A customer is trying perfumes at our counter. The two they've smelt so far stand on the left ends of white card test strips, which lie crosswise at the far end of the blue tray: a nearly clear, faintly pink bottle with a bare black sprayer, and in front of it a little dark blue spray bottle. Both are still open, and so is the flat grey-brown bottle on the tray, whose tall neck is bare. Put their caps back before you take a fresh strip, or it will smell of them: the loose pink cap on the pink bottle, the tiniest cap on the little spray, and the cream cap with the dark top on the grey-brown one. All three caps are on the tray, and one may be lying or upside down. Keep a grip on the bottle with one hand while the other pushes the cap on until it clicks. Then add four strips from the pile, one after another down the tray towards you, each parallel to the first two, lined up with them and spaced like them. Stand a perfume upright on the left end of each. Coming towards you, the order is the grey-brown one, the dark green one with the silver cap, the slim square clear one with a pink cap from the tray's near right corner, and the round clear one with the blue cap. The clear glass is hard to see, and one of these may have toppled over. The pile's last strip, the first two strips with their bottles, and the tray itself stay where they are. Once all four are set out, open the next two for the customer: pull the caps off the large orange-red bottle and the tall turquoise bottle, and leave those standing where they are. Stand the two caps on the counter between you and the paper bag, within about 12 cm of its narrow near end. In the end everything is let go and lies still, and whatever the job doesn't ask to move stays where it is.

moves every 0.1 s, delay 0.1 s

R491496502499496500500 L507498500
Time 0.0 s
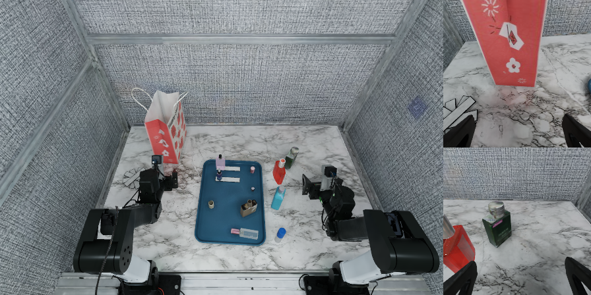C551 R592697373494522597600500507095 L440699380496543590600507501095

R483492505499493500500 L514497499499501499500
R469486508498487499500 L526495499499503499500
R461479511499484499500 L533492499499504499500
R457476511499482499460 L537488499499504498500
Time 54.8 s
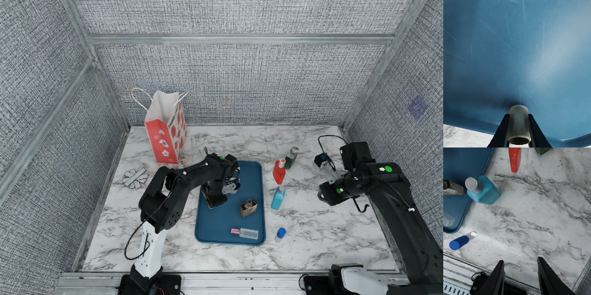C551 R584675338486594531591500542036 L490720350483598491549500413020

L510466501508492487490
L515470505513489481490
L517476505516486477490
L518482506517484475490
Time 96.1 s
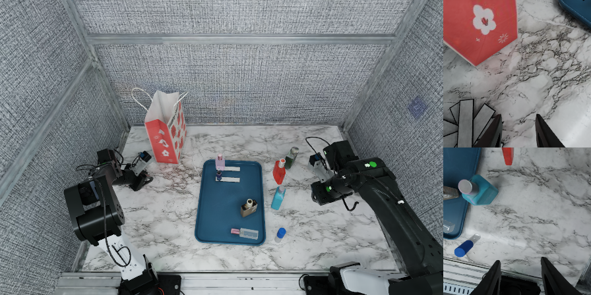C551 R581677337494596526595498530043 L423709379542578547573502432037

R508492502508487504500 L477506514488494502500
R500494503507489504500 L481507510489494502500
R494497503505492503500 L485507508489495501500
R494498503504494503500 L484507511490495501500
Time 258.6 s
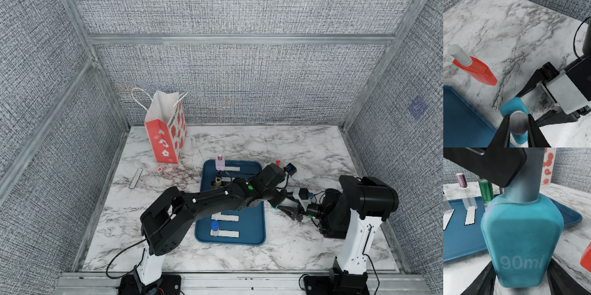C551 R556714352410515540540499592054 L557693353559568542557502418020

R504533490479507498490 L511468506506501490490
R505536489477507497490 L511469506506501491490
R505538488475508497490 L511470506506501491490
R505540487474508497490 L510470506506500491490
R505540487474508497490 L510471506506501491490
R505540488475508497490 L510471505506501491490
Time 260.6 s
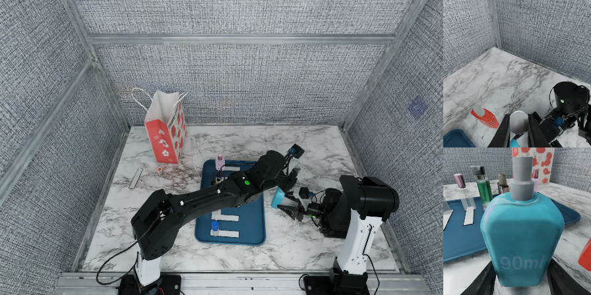C551 R557714353410515540541500591054 L564667357575543550556500417020

R504540487476508496490 L485552493490499517490
R504539487476508497490 L487534494493499512490
R504540486475508497490 L489524495494499509490
R504540487475508496490 L491520496495499508490
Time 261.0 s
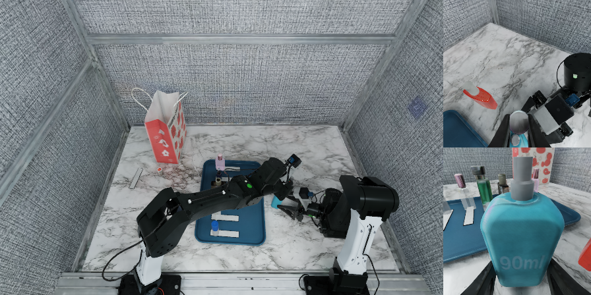C551 R557714353410515540541500591054 L562679356570554547556500417020

R504539487475508497490 L493516497496499506490
R504540487475508497490 L495511498498500504490
R504540486475508497490 L497505500
R504540486475508497490
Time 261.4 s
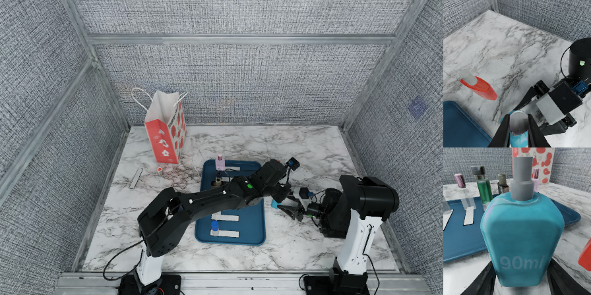C551 R557714353410515540541500591054 L560684355566560545556500417020

R504540487475508497490 L500498501
R504540487475508497490 L500497501
R504540487475508497490 L500497501
R504540487475508497490 L501497501
R504539486475508497490 L501497500
R504540487475508497490 L501497500
R504540487475508497490 L501497501
R502530490473505502490 L499494500500500501490
R501520493470503507490 L498490498499500502490
R499508495477501508490 L486491504498495503490
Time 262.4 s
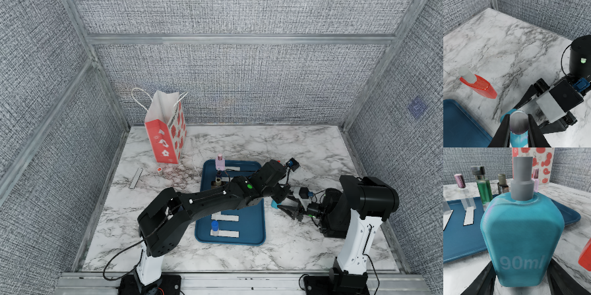C551 R557714353410515540541502591054 L560685354566561544556500417020

R498496495486499507490 L475490511499490503490
R498498493491499505490 L464489516499485501490
R498500493493499503490 L454488520500481500490
R498500492495499502490 L457488519500482499490
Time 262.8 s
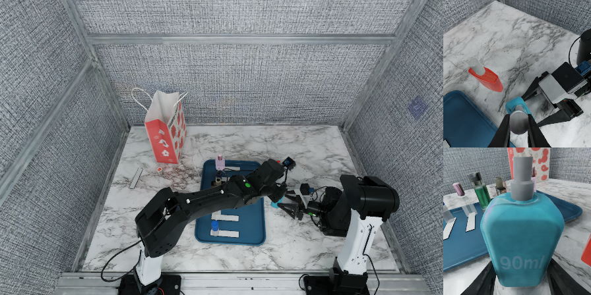C551 R557714354409515540542513590054 L554686356560564548561502421020

R498501492496499502523 L457490518500482498490
R498501492496499502523 L457492517500482498490
R498501492496498502520 L455493516501482498490
R498497496 L454491518501481498490
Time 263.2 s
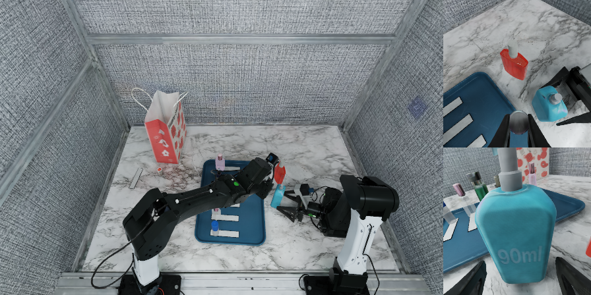C551 R557715353410516540542519589075 L541687362550566556573502432020

R498494498503498501500 L455490518502481497490
R498494498504498501500 L455490518502481497490
R502492496505497500500 L454492518502480497490
R507492494505497500500 L454492518502480497490
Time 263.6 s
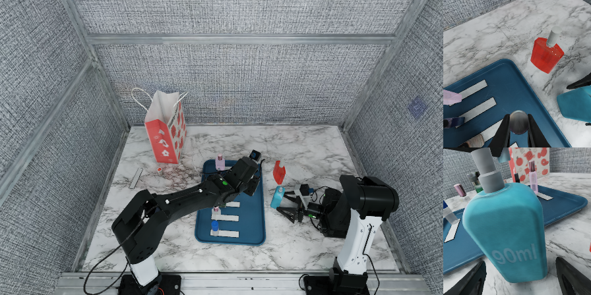C551 R556716352409516539541520589076 L527690366538567563584503446020

R511492492505497500500 L455492517502480497490
R516493492502499497500 L454493516502480497490
R517495492499501494500 L454494516503480497490
R518498491496502492500 L453495515503481497490
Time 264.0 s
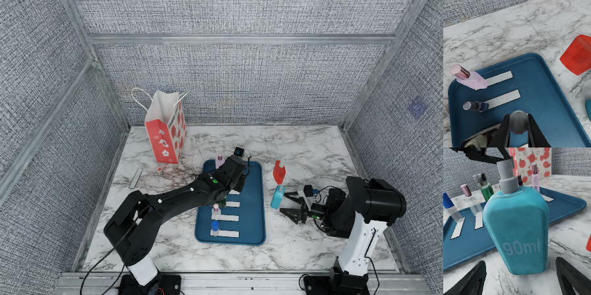C551 R560713350409515538540518590076 L513692371526568568592503462020

R517497491493504489500 L453495514503481497490
R517496492491506487500 L454494514503481496490
R516492492491508485500 L455494514504481496490
R515492492490509484500 L455496513504481497490
